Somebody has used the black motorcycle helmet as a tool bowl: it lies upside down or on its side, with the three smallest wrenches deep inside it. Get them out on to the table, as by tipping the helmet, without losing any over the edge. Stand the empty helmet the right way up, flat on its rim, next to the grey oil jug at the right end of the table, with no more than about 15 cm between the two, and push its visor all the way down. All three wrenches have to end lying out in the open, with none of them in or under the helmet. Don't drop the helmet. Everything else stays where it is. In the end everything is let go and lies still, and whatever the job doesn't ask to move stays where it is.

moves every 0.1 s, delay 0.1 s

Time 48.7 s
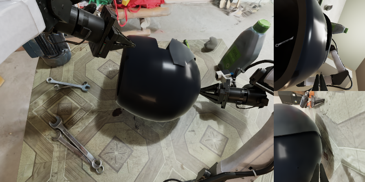C558 R569625327414538534535593487000 L504574328583551521542417536000

L502497504
L501498503
L502498503
L501498503
L501497503
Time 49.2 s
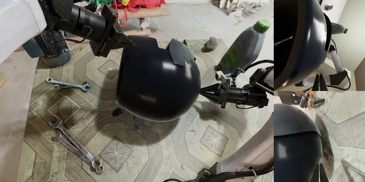C558 R569625327414538534535593487000 L504574328583551521541417538000

L501497503
L501499502
hold
hold
hold
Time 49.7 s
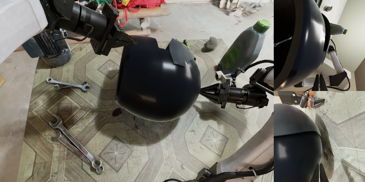C558 R569625327414538534535593487000 L504573329583551522541417538000

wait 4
R498501500 L499500499
R495503500499498500500 L498500498
R487504502498496502500 L500506497498501501500
R480504504498495503500 L501511495497501502500
R478504505498494503500 L502513495497501502500
R478501506499494503500 L502514495497501502500
R480500505499496503500 L503521496496501503500
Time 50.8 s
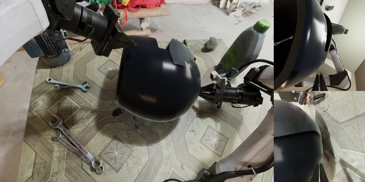C558 R565626327412536529534593486000 L505574328583552521542418539000

R480499503500496503500 L504528496495502503500
R485499503500497502500 L503534496494501504500
R490499501 L500535496493501505500
R493500501 L498535496493500506500
R494500500 L498536495493500506500
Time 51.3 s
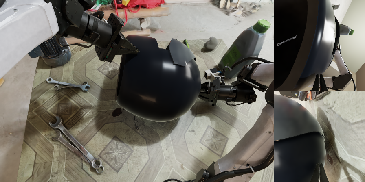C558 R561626328410535526532594487000 L507579328581555518544421541000

R492500500 L495530494493499505500
R490500501499499501500 L492530494492498505500
R484499500499497501500 L484533493490497504500
R479497499499496501500 L475535492488495504500
R473485500502495501500 L463541491484491504500
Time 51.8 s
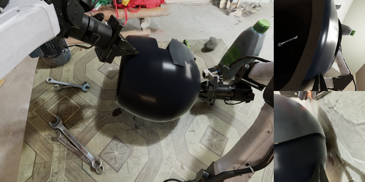C558 R559626328409535524532594486000 L506581328581555517544421543000

R469471501505495501500 L453545492482488505500
R467454502511496500500 L451546491481487505500
R466441503517496499500 L455543489482487504500
R464438501520495497500 L463535487484489501500
R462439498520493497500 L469530485485490499500
